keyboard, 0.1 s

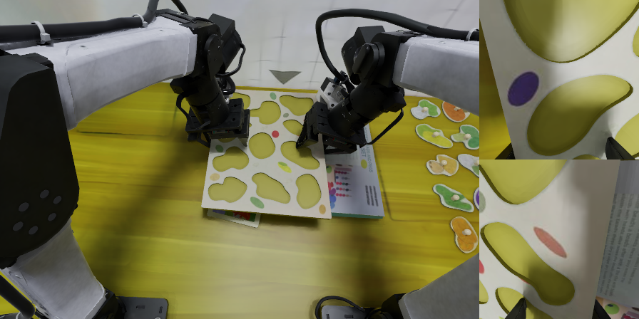R 139 481 262, -36 93 -2, 93 36 -9, 50. L -32 479 272, 23 97 -8, 97 -23 -5, 69. Camera 549, -1 90 44, 100 1 0

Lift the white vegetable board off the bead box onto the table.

R> a12 x1 L> a12 w2 x1
